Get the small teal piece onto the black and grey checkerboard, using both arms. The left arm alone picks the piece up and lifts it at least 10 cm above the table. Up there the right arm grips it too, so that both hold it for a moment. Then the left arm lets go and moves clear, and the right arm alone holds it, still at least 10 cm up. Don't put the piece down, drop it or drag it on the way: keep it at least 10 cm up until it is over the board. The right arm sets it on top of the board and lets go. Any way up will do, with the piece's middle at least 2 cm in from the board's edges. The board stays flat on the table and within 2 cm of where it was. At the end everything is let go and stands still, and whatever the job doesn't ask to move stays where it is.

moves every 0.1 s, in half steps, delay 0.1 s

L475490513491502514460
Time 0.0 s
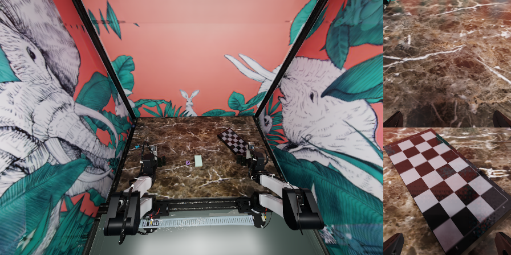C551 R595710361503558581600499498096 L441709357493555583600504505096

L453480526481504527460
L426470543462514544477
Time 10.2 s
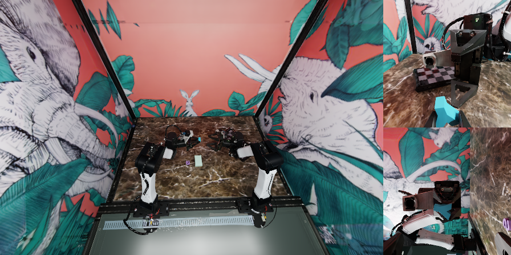C551 R528686374401502514502600496096 L516685374598502522522497403025

R496494500 L504504504
hold
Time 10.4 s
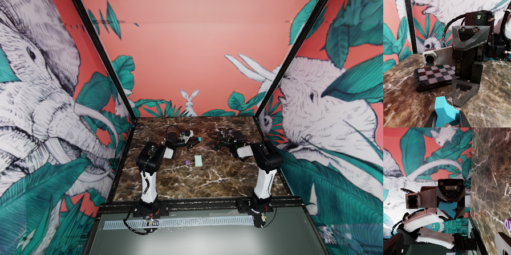C551 R527684374401501513501600497096 L516686375598502522522497403025

hold
hold
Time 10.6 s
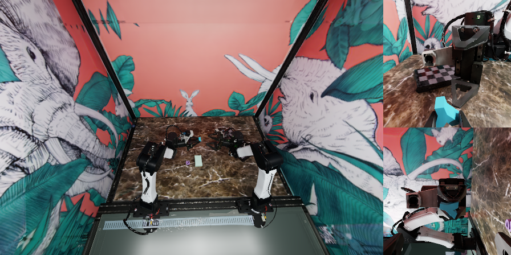C551 R527684374401501513501600498096 L516686375598501522522498402025

hold
L500504502
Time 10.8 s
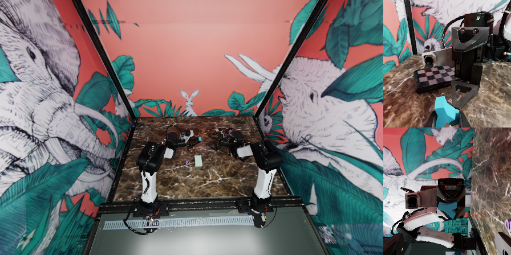C551 R527684374401501513501600498096 L516686375598501522522498402025

hold
hold
hold
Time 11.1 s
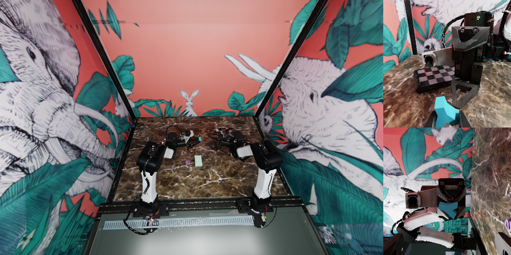C551 R527684374401501513501600498096 L516686375598501522522498402025

hold
R478498505490502498460
R454496508482502495460
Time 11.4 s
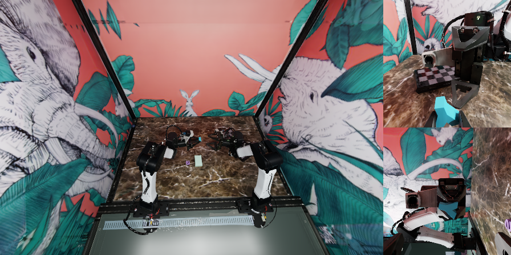C551 R527684374401501512501600498086 L516686375598501522522498402025

R440498509480502495478
R441502513480504495500
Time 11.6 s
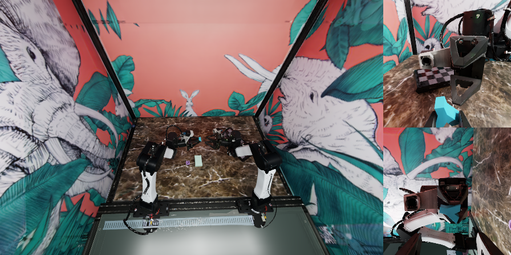C551 R523683373401502510501600496057 L516686375598501522522498402025

R459508516482508495500
R471514519486508495500
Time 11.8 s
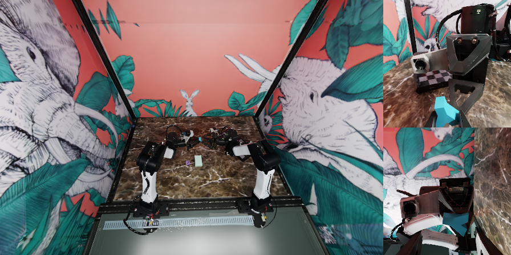C551 R518682373400502509502600494056 L516686375598501522522498402025

R485516515488508495500
R493514512490508496500
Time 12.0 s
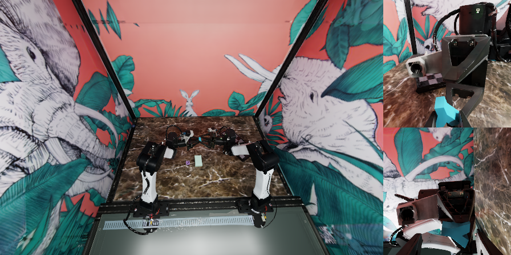C551 R515683374400503509502600491056 L516686375598501522522498402025

R500510510492506496500
R502508508494506498500
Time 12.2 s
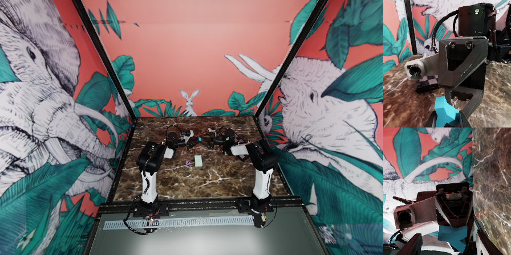C551 R515683374401504510503599490056 L516686375598501522522498402025

R502506506496504498500
R502504506
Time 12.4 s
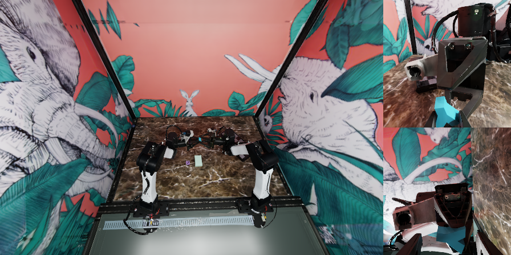C551 R515684375401504511503599489056 L516686375598501522522497402025

R502504506
R502502504
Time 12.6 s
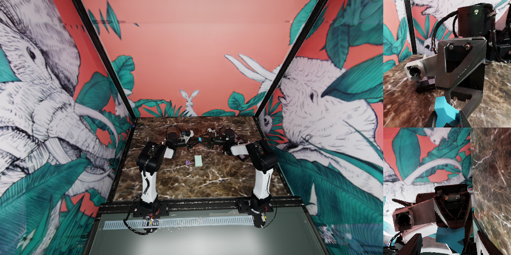C551 R515684375401505511503599488056 L516686375598501522522497402025

hold
hold
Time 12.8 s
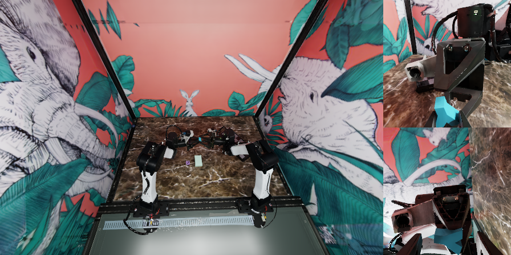C551 R515685375401505512504599487056 L516686375598501522522497402025

hold
hold
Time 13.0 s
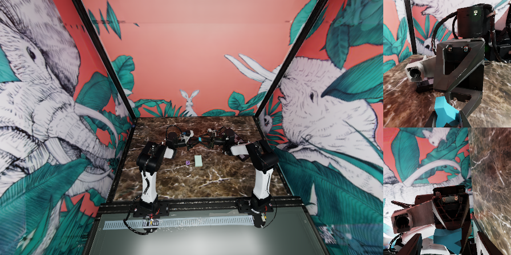C551 R515685375401506512504599487056 L516686375598501522522497402025

R500496500502500500460
R500496500502500500460
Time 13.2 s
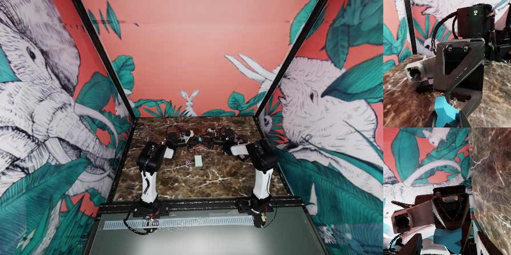C551 R515685375401506512504599487046 L516686375598501522522497402025

R500498500502500500463
R500498500502500500474
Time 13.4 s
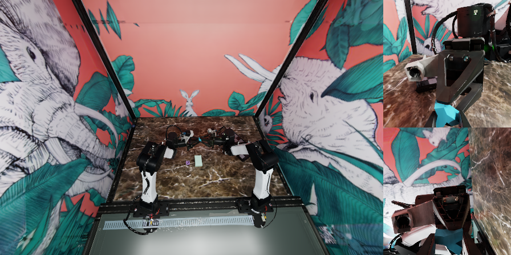C551 R515685375401505512504599487026 L516686375598501522522497402025

R500498500502500500474
R500498500502500500474
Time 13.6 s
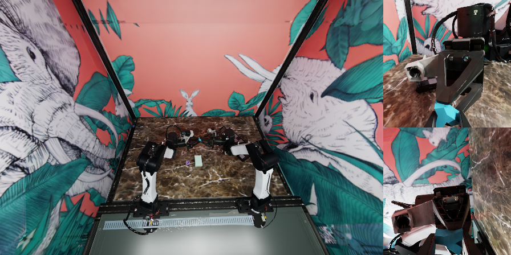C551 R515685375401505512504599487026 L516686375598501522522497402025

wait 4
L500498500502500500531
L500498500502500500531
L500498500500500500526
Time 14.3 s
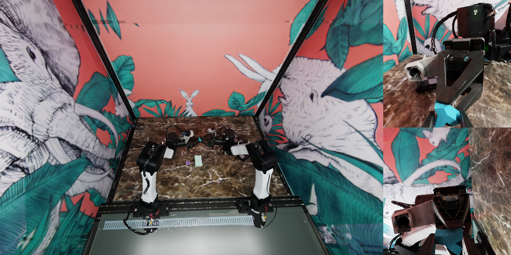C551 R515685375401505512504599488026 L516686375598501522522497402041

hold
hold
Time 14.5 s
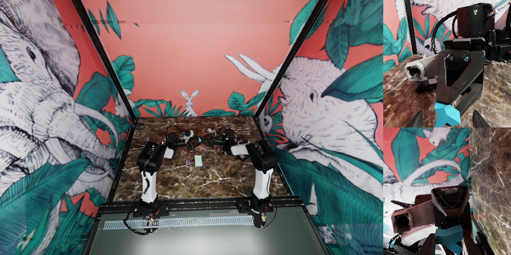C551 R515685375401505512504599488026 L516686375598501522522497402054

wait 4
L480498495
L458500490
R518498499498506500490 L423500483
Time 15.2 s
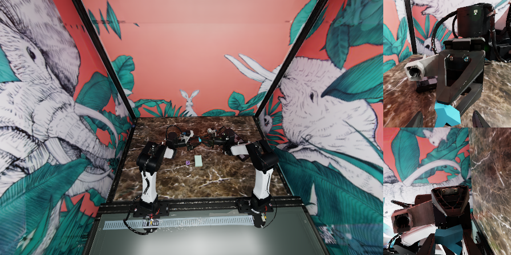C551 R515685375401505512504599488026 L516686375598501522522497402054

R536498498496510498490 L391498471
R568500499500524490490 L383486467
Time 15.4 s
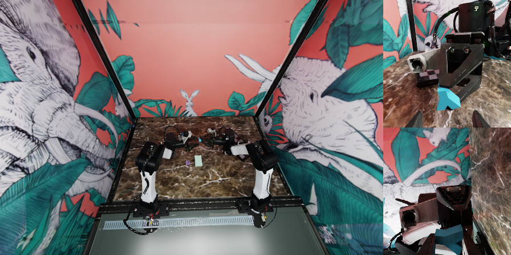C551 R515684375401506513504599488026 L510688375597503523523495403054

R596502502507536482490 L392478463508506498500
R624506513519550467490 L418480460510510498500
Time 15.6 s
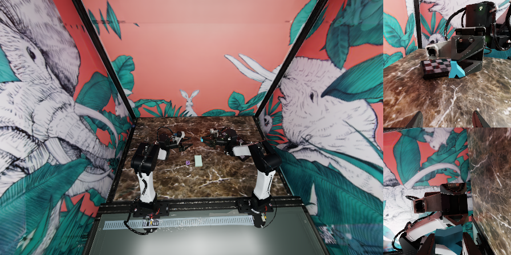C551 R520684375402507518505599488026 L500688374597502525525494404054

R635516524528558451490 L436488461508510500500
R639530532531558435490 L463492466506510500500
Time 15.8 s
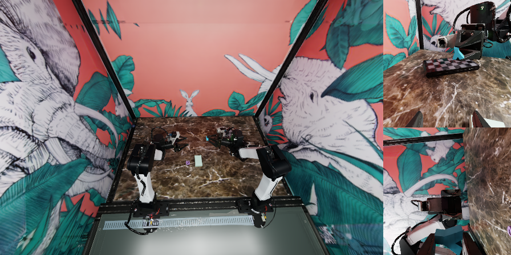C551 R532680377408513536512599495026 L493687372597501525525495403054

R638544538529556421490 L481492473506508500500
R636560538522546409490 L491494478504506500500
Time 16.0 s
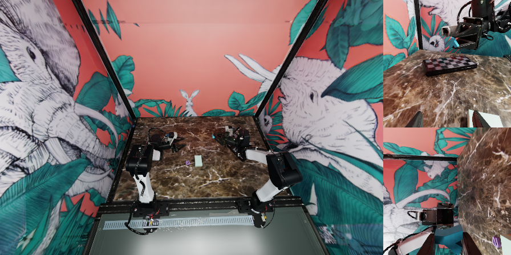C551 R540678380414519548522597501026 L491687371597501524524496403054

R635568536514540401490 L493494482
R635560536509528394490 L491494484
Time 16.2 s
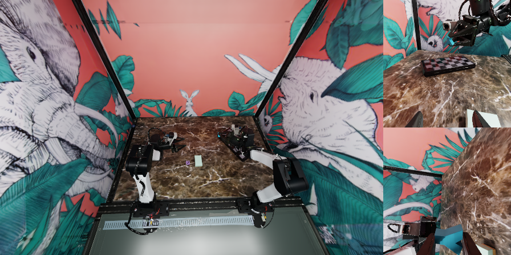C551 R550681384427531561542591504026 L491687371597501522522496403054

R635548534503520390490 L491494486
R635544524495510390490 L492494490
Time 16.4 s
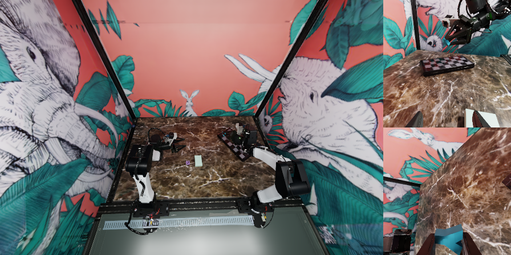C551 R560683388442545568563578502026 L491686370598501522522496402054

R634548514485504391490 L494496496
R622572503470496399490
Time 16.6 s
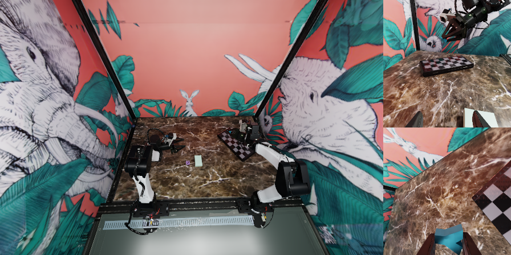C551 R569682392458556572580560501026 L490686369598501521521497402054

R612598497456490408490
R587620486447484422490
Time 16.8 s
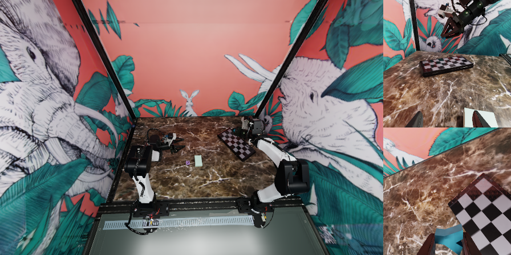C551 R578683395472566570592539500026 L490686369598501521521497402054

R567624477443480431490
R545618472446478448490
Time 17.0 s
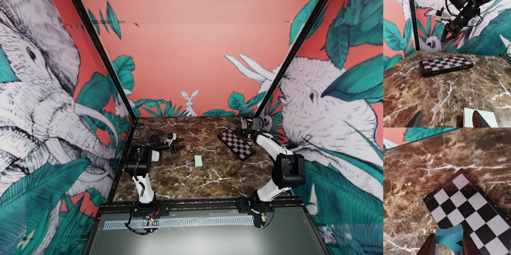C551 R584691396484577561598521499026 L490686369598501521521497402054

R531608473452478460490
R519600475459484474490
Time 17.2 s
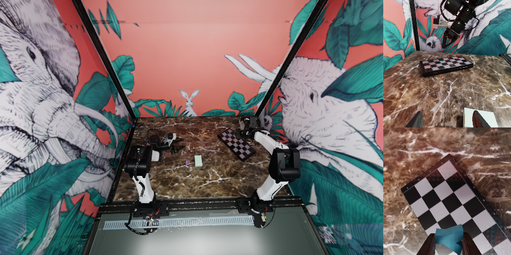C551 R588700395493587549600507503026 L490686369598501521521497402054

R509592476467490485490
R505578478472494491490
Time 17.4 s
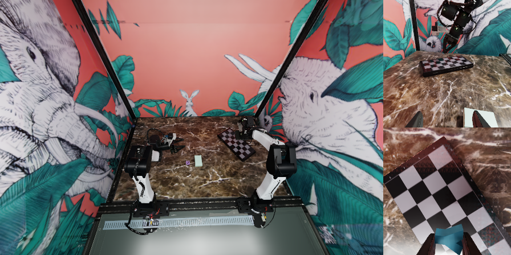C551 R589705394495590544600503505026 L490686369598501521521497402054

R503566482476496495490
R501552486482496497490
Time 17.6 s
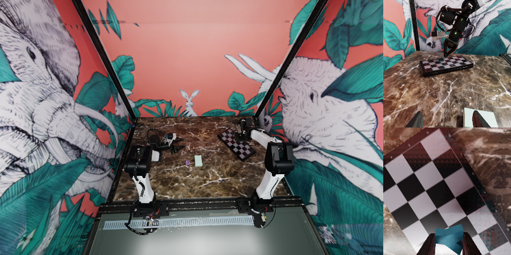C551 R590710394497592539600501505026 L490686369598501521521497402054

R501542488484498497490
R501532486488498497490
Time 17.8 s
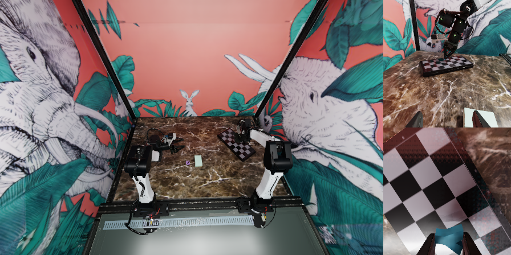C551 R590712393497593536600501506026 L490686369598501521521497402054

R501526488490498498490
R499524488490498500490
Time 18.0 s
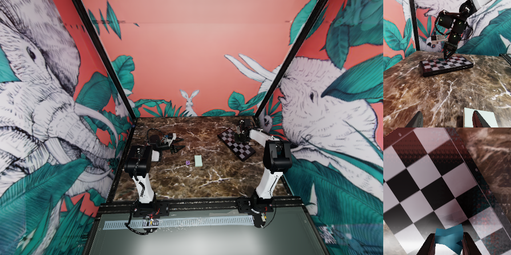C551 R590713394497593535600500506026 L490686369598501521521497402054

R499524486490498500490
R499522488490498500490
R499522488490498500490
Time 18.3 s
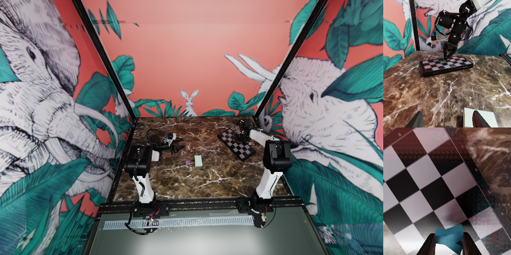C551 R590713393498594535600500506026 L490686369598501521521497402054

R499520488492498500490
R498514490494498500490
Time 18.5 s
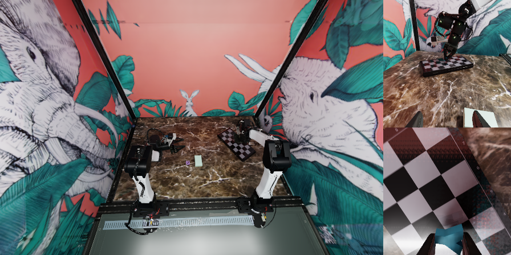C551 R590715393498594534600500506026 L490686369598501521521497402054

R498506494
R498504494
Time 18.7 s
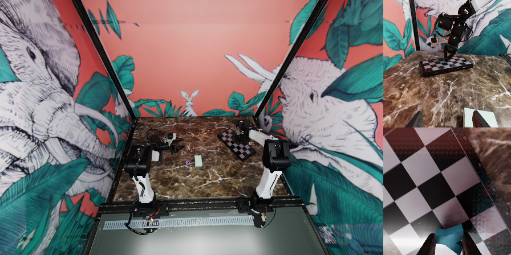C551 R590716393498595533600500507026 L490686369598501521521497402054

R498504496
R498502496
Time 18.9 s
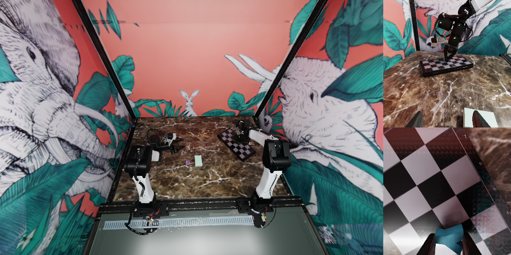C551 R590716392498595532600500507026 L490686369598501521521497402054

R498502498
R498502498
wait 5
R500506498
R500510498
R500510498
R500510498
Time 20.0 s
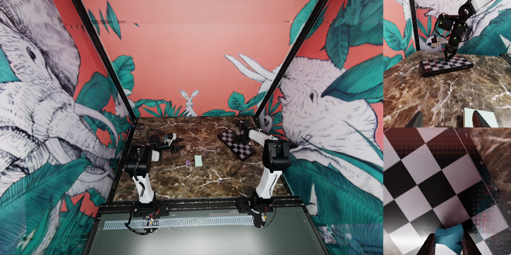C551 R590716392498595532600500507026 L490686369598501521521497402054

R500506500
R500504502
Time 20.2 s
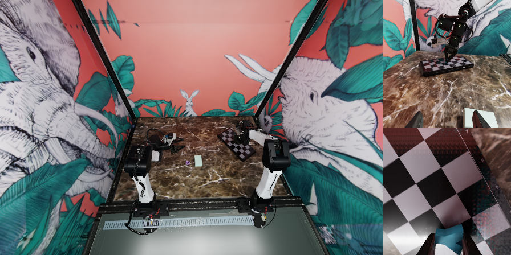C551 R590717392498595531600500507026 L490686369598501521521497402054

R500504502
R500504502
hold
